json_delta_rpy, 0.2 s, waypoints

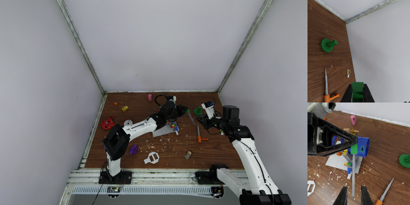R 277 -214 270, 65 50 -57, 50 -85 -18, 21. L 360 -147 253, 52 -81 -26, -20 -42 88, 16. Camera -130 49 910, 64 2 -77, 0 -100 -2

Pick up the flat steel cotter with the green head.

{"right": {"position": {"x": -0.1, "y": 0.0, "z": 0.1}, "rotation": {"roll": 0.0, "pitch": 0.1, "yaw": -0.1}}, "left": {"position": {"x": -4.0, "y": -8.4, "z": 19.1}, "rotation": {"roll": -3.4, "pitch": -3.0, "yaw": -1.9}, "grip": 0.00}}
